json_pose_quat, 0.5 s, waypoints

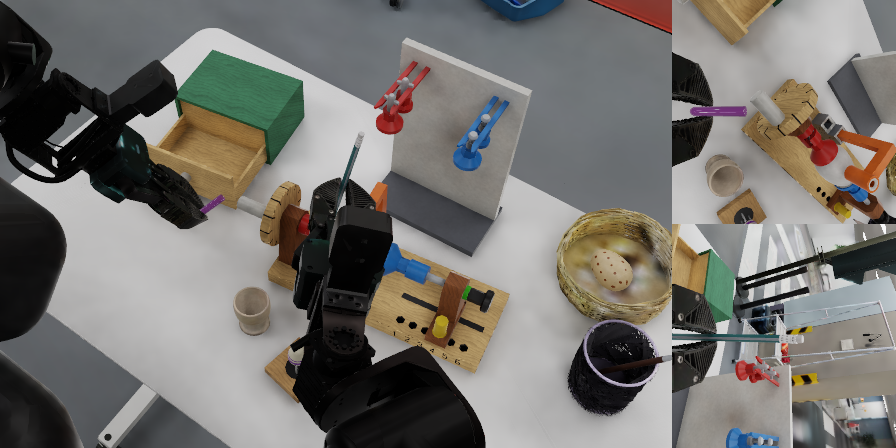R 465 -9 279, 82 54 -20, 50 -84 -20, 6. L 413 187 133, 38 -41 -83, -61 -78 10, 10. Camera 18 -325 967, 47 34 -81, 59 -81 0
{"right": {"position": [0.465, -0.009, 0.279], "rotation": [0.241, -0.762, -0.144, -0.584], "gripper": 0.006}, "left": {"position": [0.413, 0.187, 0.133], "rotation": [0.141, 0.909, -0.299, 0.254], "gripper": 0.010}}

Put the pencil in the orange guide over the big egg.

{"right": {"position": [0.511, -0.009, 0.278], "rotation": [0.162, -0.759, -0.198, -0.599], "gripper": 0.000}, "left": {"position": [0.459, 0.239, 0.139], "rotation": [0.087, 0.962, -0.168, 0.198], "gripper": 0.000}}
